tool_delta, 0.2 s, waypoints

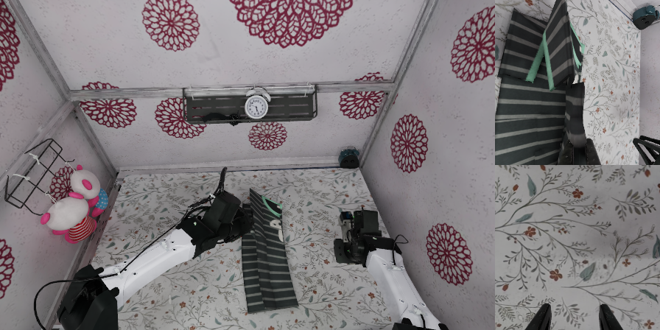R 292 789 362, -1 91 40, 100 0 3, 40. L -9 714 424, 52 68 52, 75 -66 11, 11. Camera 887, -1 72 69, 100 2 0

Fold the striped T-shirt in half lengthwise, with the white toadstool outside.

R501499499499500500501 L520456478493501502489
